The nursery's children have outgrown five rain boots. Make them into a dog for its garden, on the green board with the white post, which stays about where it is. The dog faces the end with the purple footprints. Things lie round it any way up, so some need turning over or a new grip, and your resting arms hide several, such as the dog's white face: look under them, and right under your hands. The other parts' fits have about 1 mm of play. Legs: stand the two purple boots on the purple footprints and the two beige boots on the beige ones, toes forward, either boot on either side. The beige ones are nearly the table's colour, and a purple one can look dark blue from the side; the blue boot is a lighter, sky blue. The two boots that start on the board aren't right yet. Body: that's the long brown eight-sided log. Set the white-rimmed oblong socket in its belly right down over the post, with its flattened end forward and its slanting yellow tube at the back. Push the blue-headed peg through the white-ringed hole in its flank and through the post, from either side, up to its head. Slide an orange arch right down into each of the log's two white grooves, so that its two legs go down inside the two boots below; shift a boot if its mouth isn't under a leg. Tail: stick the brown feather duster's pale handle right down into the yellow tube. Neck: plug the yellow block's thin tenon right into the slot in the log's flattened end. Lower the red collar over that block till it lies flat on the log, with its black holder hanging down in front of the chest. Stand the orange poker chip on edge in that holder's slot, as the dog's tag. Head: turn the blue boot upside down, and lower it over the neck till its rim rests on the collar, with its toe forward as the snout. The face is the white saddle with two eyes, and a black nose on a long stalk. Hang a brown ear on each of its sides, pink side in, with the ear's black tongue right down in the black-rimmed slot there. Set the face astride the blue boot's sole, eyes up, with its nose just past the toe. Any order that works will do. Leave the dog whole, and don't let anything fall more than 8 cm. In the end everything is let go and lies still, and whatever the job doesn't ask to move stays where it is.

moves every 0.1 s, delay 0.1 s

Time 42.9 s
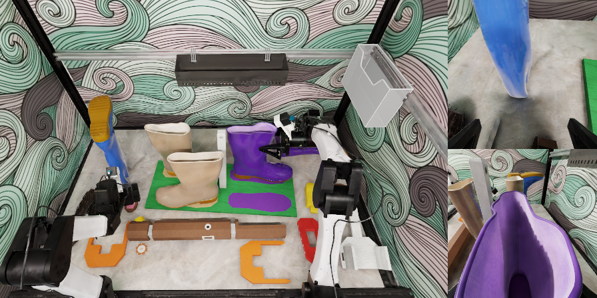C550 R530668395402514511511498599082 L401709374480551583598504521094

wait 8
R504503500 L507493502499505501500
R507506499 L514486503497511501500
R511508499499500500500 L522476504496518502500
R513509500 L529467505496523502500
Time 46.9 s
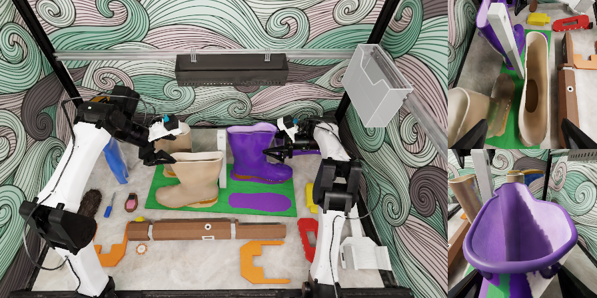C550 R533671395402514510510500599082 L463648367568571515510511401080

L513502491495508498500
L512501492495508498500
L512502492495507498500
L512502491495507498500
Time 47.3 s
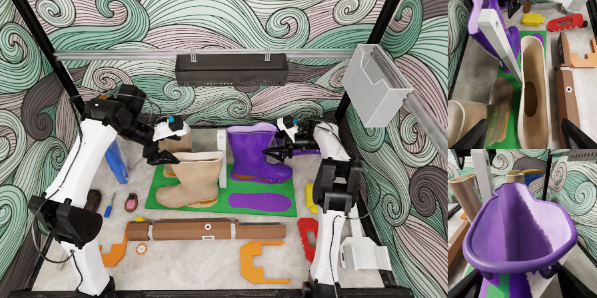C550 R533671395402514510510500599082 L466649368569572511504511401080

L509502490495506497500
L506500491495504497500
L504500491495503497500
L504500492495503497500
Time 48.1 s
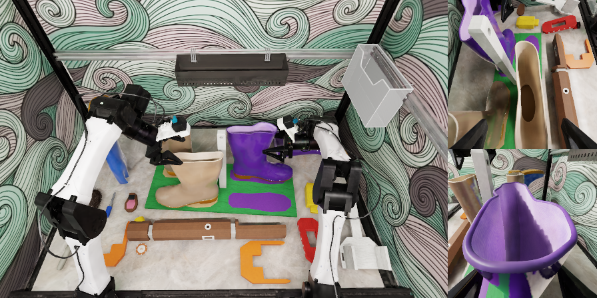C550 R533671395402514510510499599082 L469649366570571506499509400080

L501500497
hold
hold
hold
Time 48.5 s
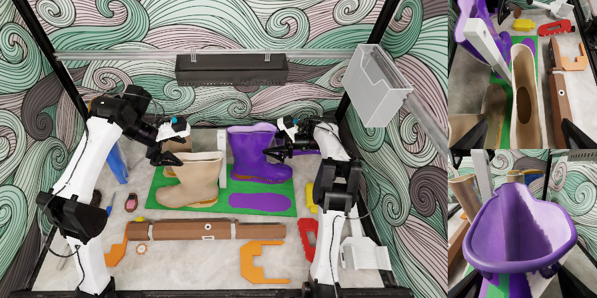C550 R533671395402514510510499599082 L469649365571570503499506400080

hold
L509510501
L519519501
L523521502
L522512504505498500500
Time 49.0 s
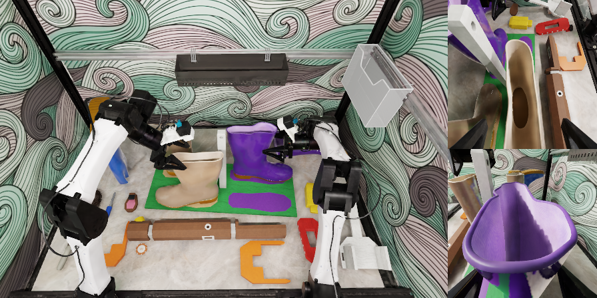C550 R533671395402514510510499599082 L473655364570571498497501400080

L516502507508497499500
L512499508508496500500
L506496508507496500494
L503496507506496500494
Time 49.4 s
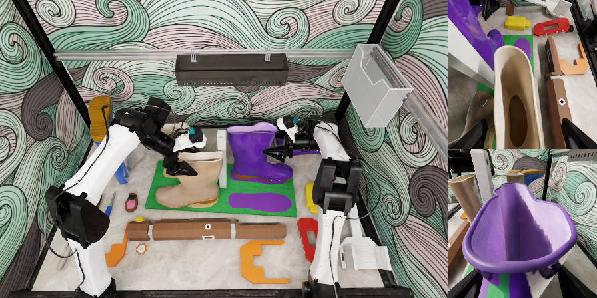C550 R533671395402514510510499599082 L479660364571571498496501400079

L500496505506497501492
L500495504505497501495
L499493503505497501486
L498493503505497501488
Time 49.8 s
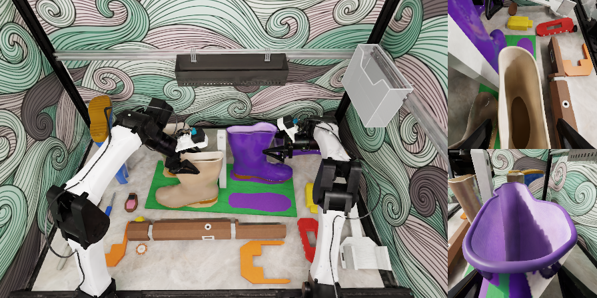C550 R533671395402514510510499599082 L480661365571570499497502400067

L497493502505498501494
L497493502505498501500
L497493502505498501500
L498494502504498501500
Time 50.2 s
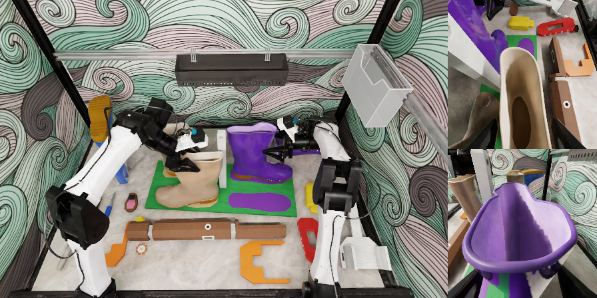C550 R533671395402514510510499599082 L480661365571571501498503400059

L499495501503499500482
L500499501501499500482
L500501501500500500491
hold
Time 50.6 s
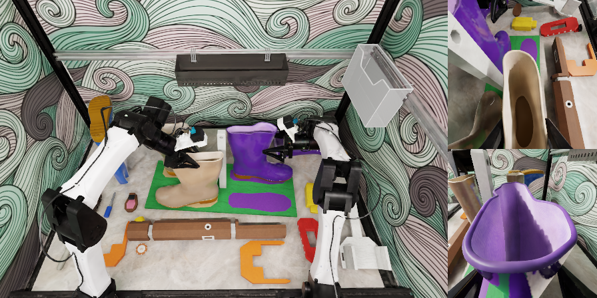C550 R533671395402514510510499599082 L480659366571571504499507400042

hold
hold
L500501501500500500460
L500501501500500500460
L500501501500500500461
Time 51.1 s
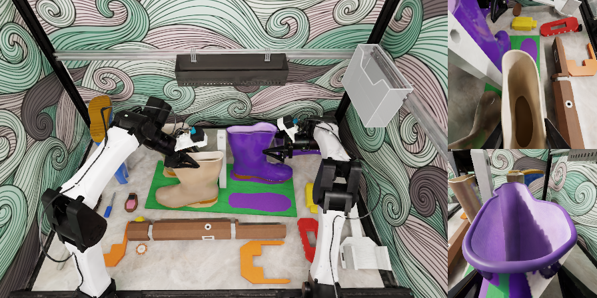C550 R533671395402514510510499599082 L480659366571571504499506400040

L500501501500500500461
L500501501500500500461
L500491500
L500480500
L500472500
L500465498
L501463495501501497490
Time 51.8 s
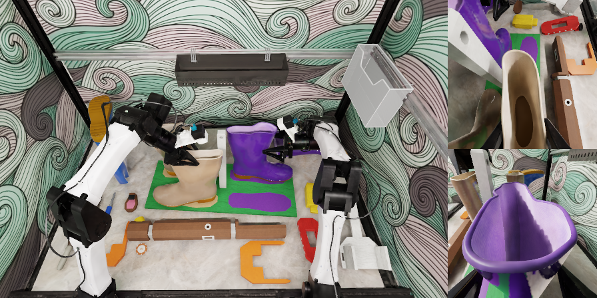C550 R533671395402514510510499599082 L479657367569573503500505400040

L501465494501501497490
L501476493
L501485493
L501491493
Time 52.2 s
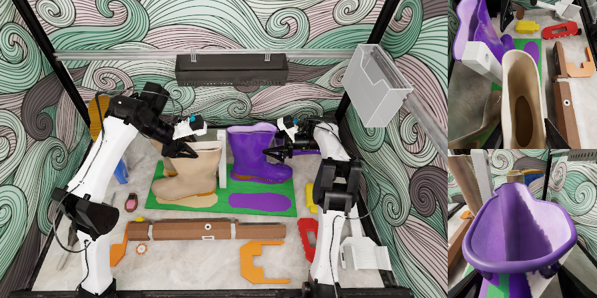C550 R533671395402514510510499599082 L479649367569572505500507400040

L502491495500501497490
L503489498502501496490
L504488499502501496490
L504489499502501496490
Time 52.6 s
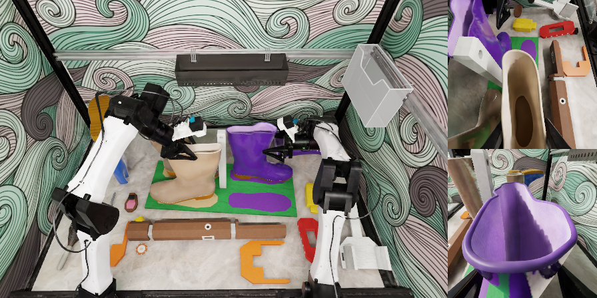C550 R533671395402514510510499599082 L479650366568573503500504400040

L504489499502501496490
L503493499501501497490
L503494499501501497490
L502495499
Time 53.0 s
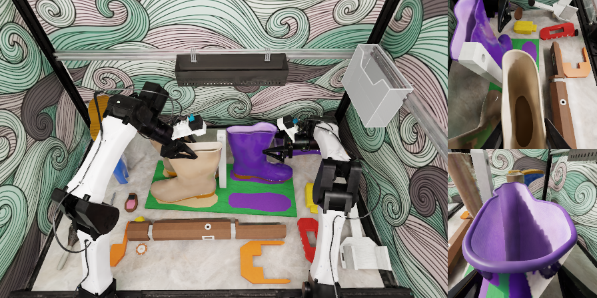C550 R533671395402514510510499599082 L479648366569572504500505400040

L502496500
L501497500
L500498500
L500498500
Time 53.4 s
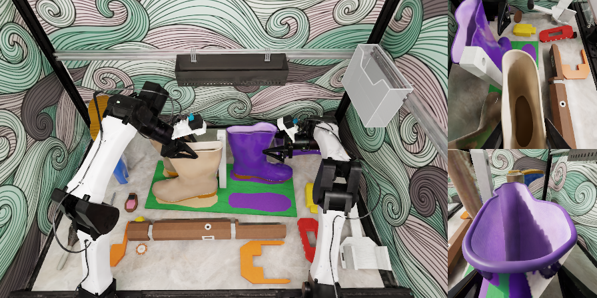C550 R533671395402514510510499599082 L480648366570571503499505400040

hold
hold
hold
hold
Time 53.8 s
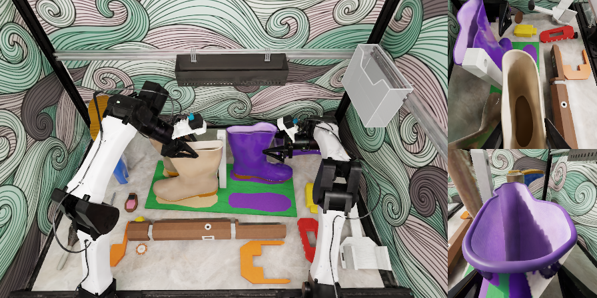C550 R533671395402514510510499599082 L480647366571571504499506400040

hold
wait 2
L499499499
L499498499
L499498499
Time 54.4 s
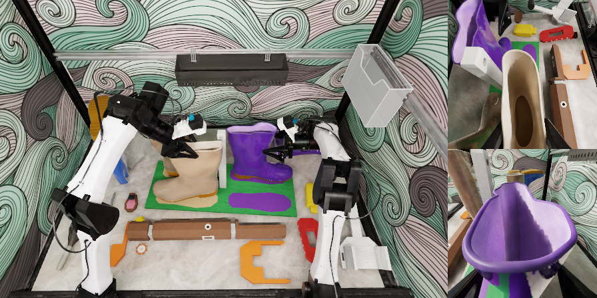C550 R533671395402514510510499599082 L480648366570571504499506400040

hold
hold
hold
hold
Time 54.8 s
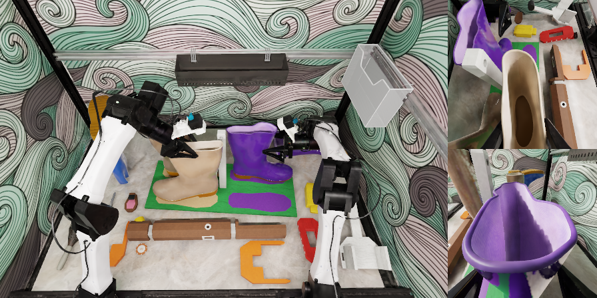C550 R533671395402514510510499599082 L480647366571571504499506400040

hold
L492495499498494501490
L484490497496488502490
R510489498500503499500 L477486497495482503490
R521478496501506498500 L471485500494477504490
R521477496502506497500 L474491504495480504490
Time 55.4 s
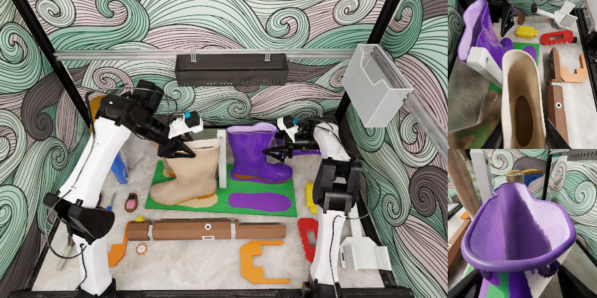C550 R533671395402514511511501599082 L477643364571570508508504400040

R524465492504508496500 L477498508494480505490
R522456488505508496500 L480504510493481505490
R521451486506509495500 L480505511493479505490
R515447487506509495500 L477503512494477505490
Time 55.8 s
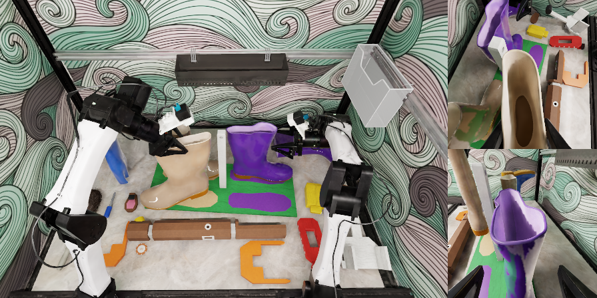C550 R541664394403517519519499598082 L472639363568572516524499403040

R507448486505509496500 L475499513495476504490
R501455488505507496500 L477497514497478503490
R488462489504506496500 L476498515497476503490
R477467491503505495500 L475501515496474504490
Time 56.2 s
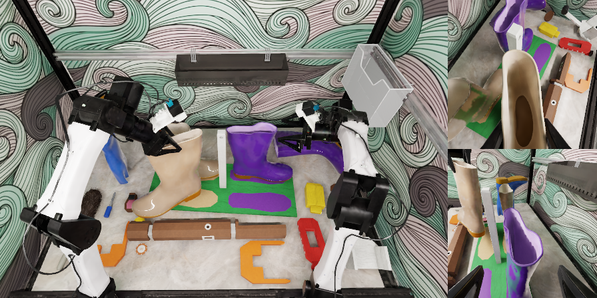C550 R544649390406519528527494596082 L466638364563574525542495409040

R476477493502503496500 L479502514497477504490
R469476494504503496500 L478502514497477503490
R466478493505504496500 L477502515497476503490
R468481493504505496500 L477502516497477503490
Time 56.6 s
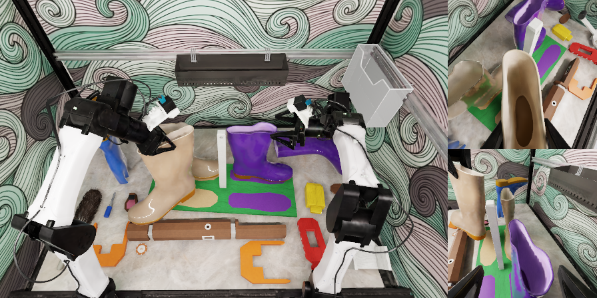C550 R536644388407523530529495595082 L462637364557576532557492418040

R464476492507505496500 L476502515498477503490
R463475493509507497500 L475502514498476503490
R461478492508508498500 L475502513498476503490
R460477491509509499500 L474501513498475503490
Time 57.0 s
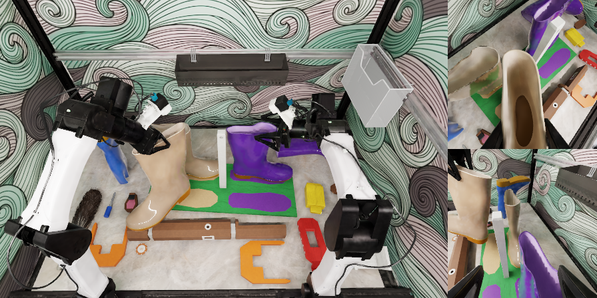C550 R523642384409526531531494595082 L457636365550577539571490430040

R461475492510510500500 L474502513498475503490
R462476492511510501500 L473504513498475503490
R475477496510509502500 L478505513499480503490
R476478496511510503500 L477504513499480503490
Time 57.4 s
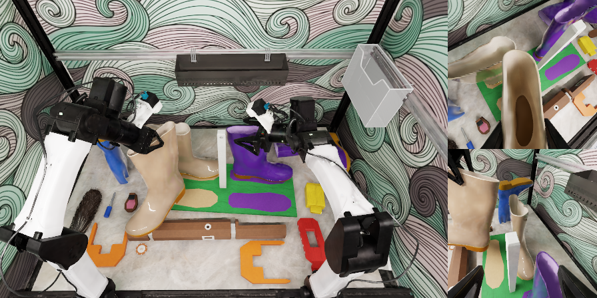C550 R509640379411527535535492593082 L452635364542579545582488444040

R474479494511511503500 L476503514500479502490
R466478489511511503500 L473503514500477502490
R475475491512508504500 L477503513500481502490
R477474492512510505500 L477502514501480502490
